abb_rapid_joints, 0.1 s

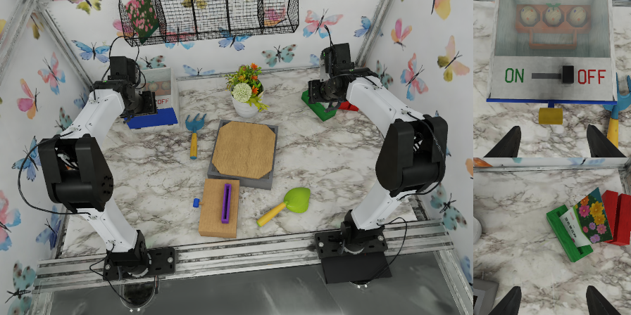R joints 4 96 77 -36 8 5, 434 -293 184, 60 -7 -80, -7 -100 4, 65. L joints -4 103 85 -41 -3 -6, 453 284 172, 53 3 -85, 4 -100 0, 66. Camera -170 22 860, 51 -3 -86, -9 -100 -3
T_ROB_R: MoveAbsJ [4.4,95.7,77.2,-35.7,7.7,5.0], vmax, fine, tool0;
T_ROB_R: g_MoveTo 64.9;
T_ROB_L: MoveAbsJ [-4.4,102.9,85.2,-40.8,-3.2,-5.9], vmax, fine, tool0;
T_ROB_L: g_MoveTo 65.5;

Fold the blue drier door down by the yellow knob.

T_ROB_R: g_MoveTo 65.2;
T_ROB_L: MoveAbsJ [-3.9,103.1,82.7,-35.5,-2.8,-5.0], vmax, fine, tool0;
T_ROB_L: g_MoveTo 65.4;
